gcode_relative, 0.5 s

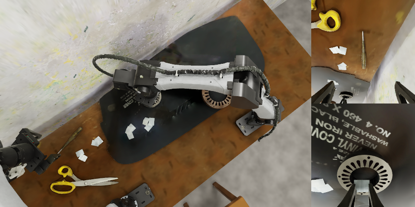R 297 18 41, -2 -2 -100, 51 -86 1, 21. L 323 407 118, 5 -20 -98, 97 25 0, 92. Camera 153 88 764, 15 -10 -98, -54 -84 0

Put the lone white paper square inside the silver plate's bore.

T1 G91 G1 X4.1 Y-2.3 Z-6.3 A0.0 B0.0 C0.0 S13.6
T2 G91 G1 X0.0 Y0.0 Z0.7 A0.2 B0.0 C0.0 S93.2
